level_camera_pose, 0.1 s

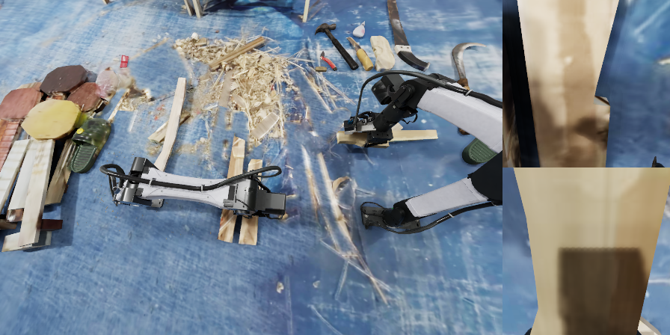R 411 612 322, 0 100 -3, 10 3 99, 52. L -21 643 70, 6 100 0, 100 -6 -7, 71. Camera 716, -4 94 33, 100 4 0
R603653330500600497510503599052 L495661267506600500600494493071

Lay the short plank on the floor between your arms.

R598652325501600500527500596011 L492652270505600499599495491071
